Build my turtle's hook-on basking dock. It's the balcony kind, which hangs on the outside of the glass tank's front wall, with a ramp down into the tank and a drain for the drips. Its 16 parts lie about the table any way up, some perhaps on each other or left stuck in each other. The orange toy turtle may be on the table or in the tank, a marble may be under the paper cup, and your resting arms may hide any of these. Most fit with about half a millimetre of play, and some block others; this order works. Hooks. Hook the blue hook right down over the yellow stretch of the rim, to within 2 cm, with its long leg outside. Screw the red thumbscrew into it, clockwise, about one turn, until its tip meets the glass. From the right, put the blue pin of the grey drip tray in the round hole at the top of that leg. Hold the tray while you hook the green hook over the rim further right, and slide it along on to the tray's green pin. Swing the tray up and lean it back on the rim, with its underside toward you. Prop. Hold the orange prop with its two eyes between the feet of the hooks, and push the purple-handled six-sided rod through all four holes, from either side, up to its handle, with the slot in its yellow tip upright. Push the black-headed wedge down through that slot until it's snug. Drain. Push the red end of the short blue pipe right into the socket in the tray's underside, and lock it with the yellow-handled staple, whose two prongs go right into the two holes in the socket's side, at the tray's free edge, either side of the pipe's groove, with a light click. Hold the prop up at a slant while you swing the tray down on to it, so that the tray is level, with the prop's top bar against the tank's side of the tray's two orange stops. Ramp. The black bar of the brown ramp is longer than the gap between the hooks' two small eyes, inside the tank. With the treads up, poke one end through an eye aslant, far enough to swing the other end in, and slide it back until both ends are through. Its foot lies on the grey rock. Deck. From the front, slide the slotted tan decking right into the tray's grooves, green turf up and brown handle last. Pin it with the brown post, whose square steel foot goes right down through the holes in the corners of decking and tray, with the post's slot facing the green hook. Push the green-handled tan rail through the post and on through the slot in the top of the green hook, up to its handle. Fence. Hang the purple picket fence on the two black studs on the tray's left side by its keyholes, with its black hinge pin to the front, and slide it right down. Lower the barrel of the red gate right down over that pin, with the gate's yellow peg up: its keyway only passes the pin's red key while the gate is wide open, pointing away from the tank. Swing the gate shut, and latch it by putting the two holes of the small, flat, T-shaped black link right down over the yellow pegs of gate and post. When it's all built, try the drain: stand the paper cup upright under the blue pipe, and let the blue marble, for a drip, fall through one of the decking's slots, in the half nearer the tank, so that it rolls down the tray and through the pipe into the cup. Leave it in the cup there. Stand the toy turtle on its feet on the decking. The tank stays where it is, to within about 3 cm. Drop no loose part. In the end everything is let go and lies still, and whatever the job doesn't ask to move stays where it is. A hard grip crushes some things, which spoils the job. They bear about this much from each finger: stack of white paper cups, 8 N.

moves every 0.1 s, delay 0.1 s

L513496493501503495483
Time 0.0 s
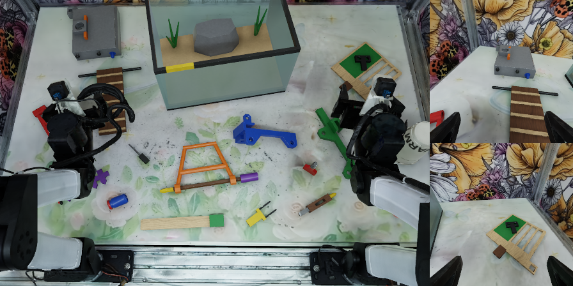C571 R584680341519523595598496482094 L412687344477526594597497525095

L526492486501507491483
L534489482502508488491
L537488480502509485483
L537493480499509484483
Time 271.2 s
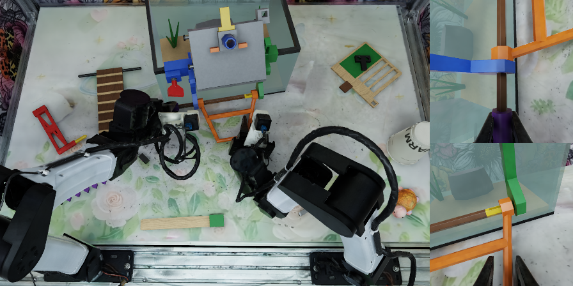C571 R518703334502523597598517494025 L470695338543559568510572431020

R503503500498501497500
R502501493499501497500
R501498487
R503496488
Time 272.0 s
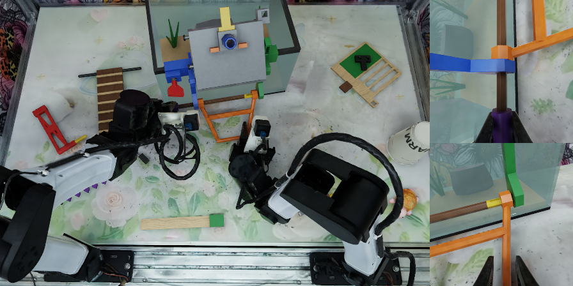C571 R517703329501525597599515495025 L469695338543559568510572431020

R504495489
R504495489
R504496489
R504496490
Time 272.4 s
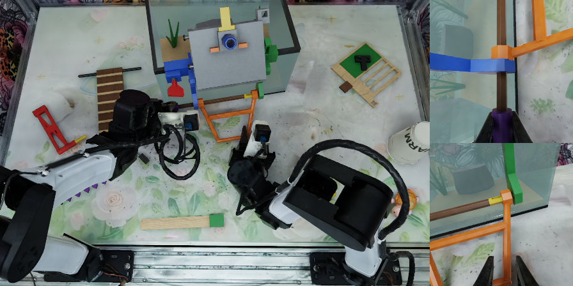C571 R517702326501525597599515495025 L469695338543559568510572431020

R505497493
R505497496
R505498498
R505498498
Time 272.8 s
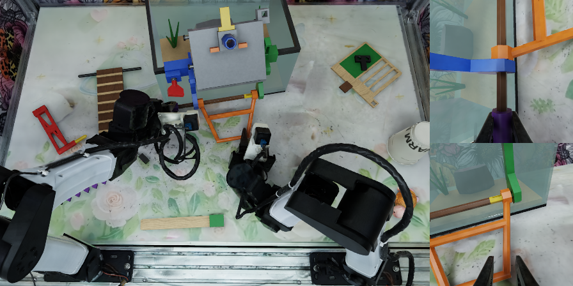C571 R517702325502525597599515494025 L469695338543559568510572431020

R504498498
R503498498
R502499499
hold
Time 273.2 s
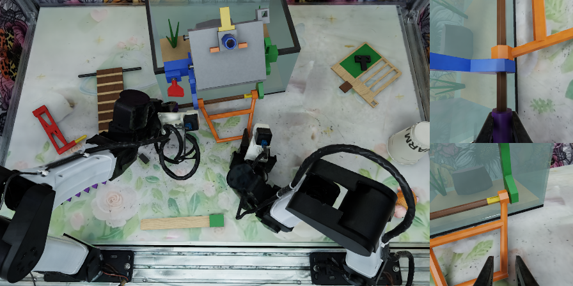C571 R518701324503524597599515493025 L469695338543559568510571431020

hold
hold
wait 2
R501486497498494496494
R503471493497488491494
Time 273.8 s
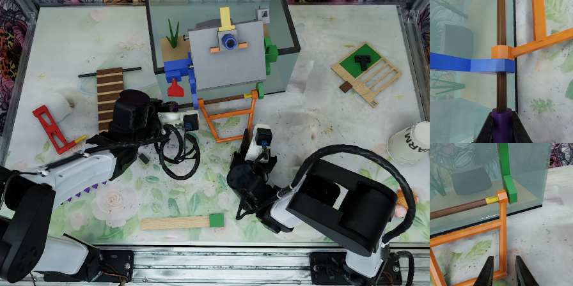C571 R519701324504525597599514493023 L469695338543559568511571431020

R503459491496482487491
R500459491496478484494
R501469490495477479492
R500477488495475476495
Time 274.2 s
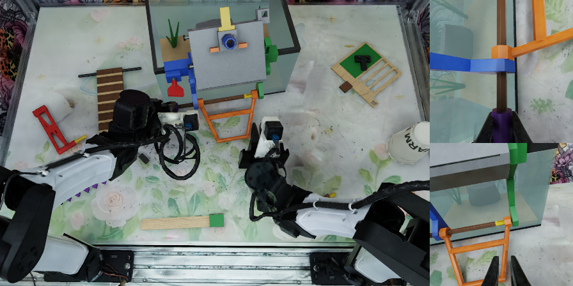C571 R521682321490523597599509508011 L469695338543560568511571431020

R499480487496474475495
R499480486498474475500
R498480486499473475495
R496478486501473475500
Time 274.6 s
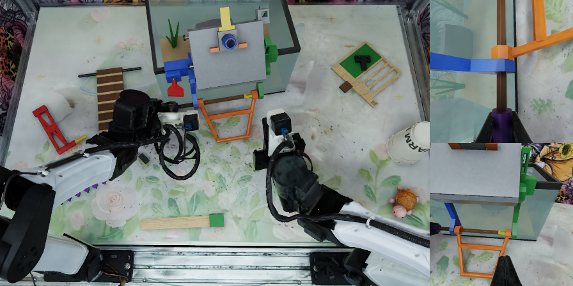C571 R523669317475525594596492528000 L469695338543560568511571431020

R495474487503473477500
R492467487505473479500
R492465486507473481500
R492465486509473481500
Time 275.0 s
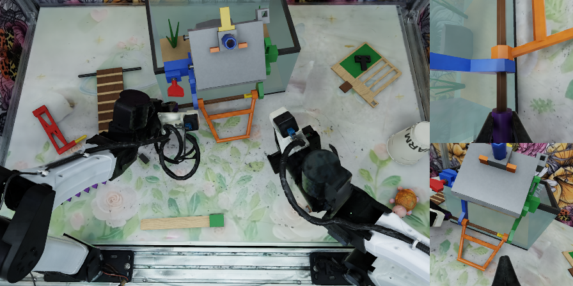C571 R525659314461526588585474545000 L469695338543560568511571431020

R493471489510473482500
R492476492511473483500
R491488498513473484500
R490495502514473485500
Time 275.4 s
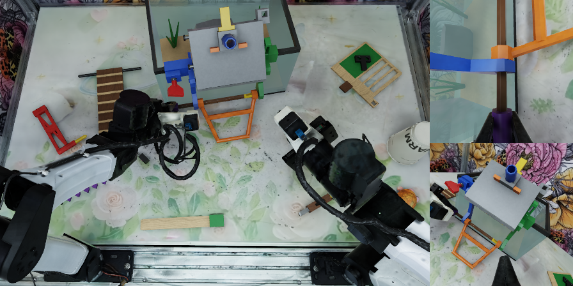C571 R527651314449525582570457557000 L469695338543560568511571431020

R489505509517473486500
R488512515519472488500
R488518518521472489500
R488517519523472491500
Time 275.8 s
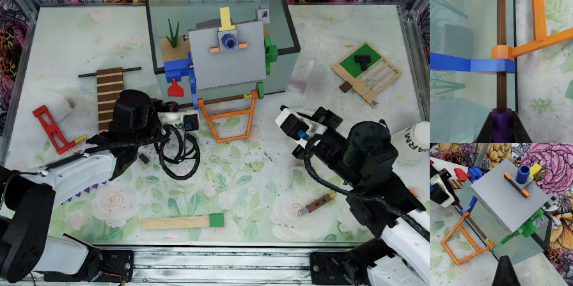C571 R529658320439526575552442563000 L469695338543560568511571431020

R488513518526472492500
R489506518529473494500
R490504518531474494500
R492506517531475494500
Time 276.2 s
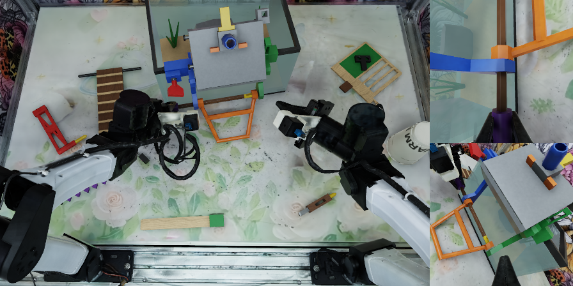C571 R529669329427522565534430563000 L469695338543560568511571431020

R494506517532476494500
R495504519533477494500
R495502521534478494500
R496504521534478494500
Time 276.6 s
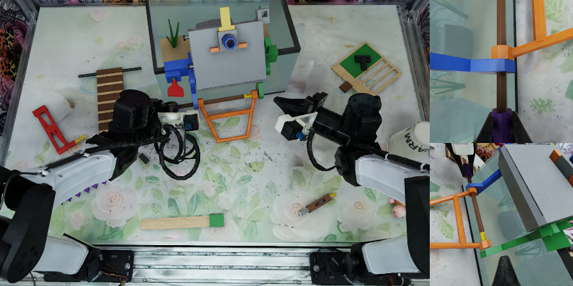C571 R530678336418516555519416551000 L469695338543560568511571431020

R498508519533479494500
R499512518531480495500
R498507509524484496500
R499508507522485496500
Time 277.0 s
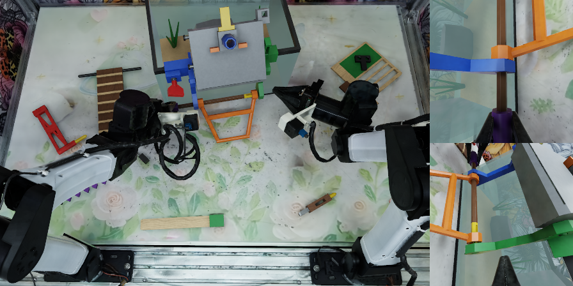C571 R530683344411508546507405531000 L469695338543560568511571431020

R499508506520486497500
R501513510518487497500
R501513505512490498500
R501511502511491498500
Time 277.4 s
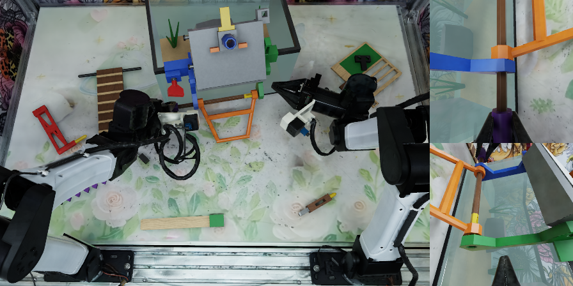C571 R531685348408504539502401516000 L469695338543560568511571431020

R501510502510491498500
R502512504509492498500
R503513504508493498500
R502514503507493498500
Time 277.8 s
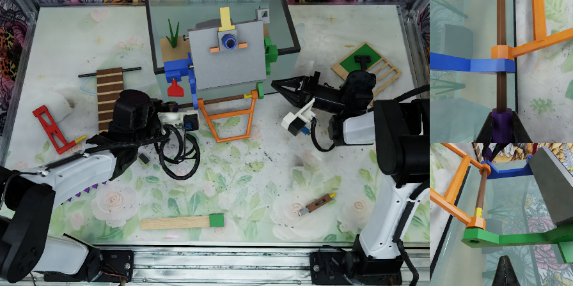C571 R531686349406503535500400507000 L469695338543560568511571431020

R502514503507493498500
R502514503507493498500
R502512501505494499500
R502511499503495499500
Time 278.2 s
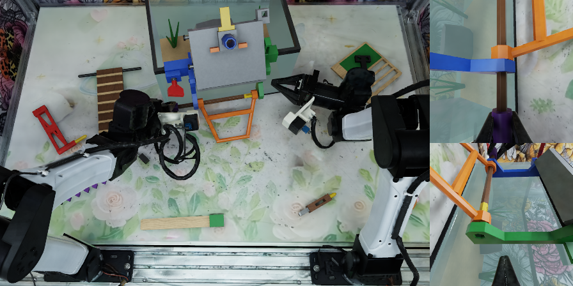C571 R531688351405502532498400501000 L469695338543560568511571431020

R502509498501496500500
R502509498500497500500
R502509498500497500500
R502510498499497500500
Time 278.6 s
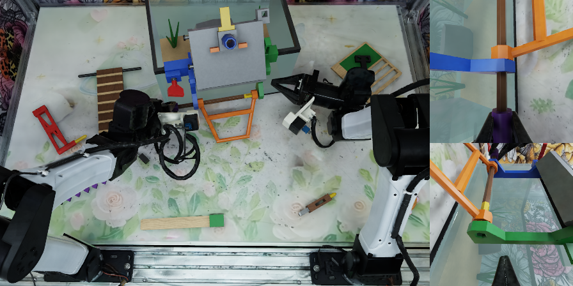C571 R531688351405502531498400499000 L469695338543560568511571431020

R502508499
R501504499
hold
hold
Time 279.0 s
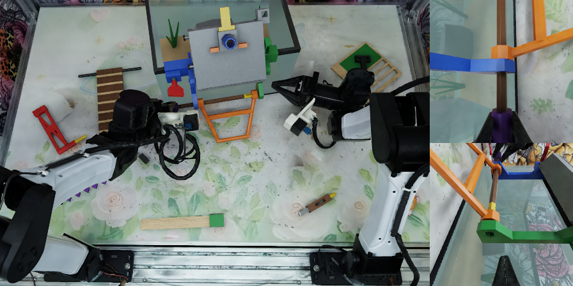C571 R531690350404502529498400500000 L469695338543560568511571431020

hold
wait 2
R495500502
R491500502
R489500503
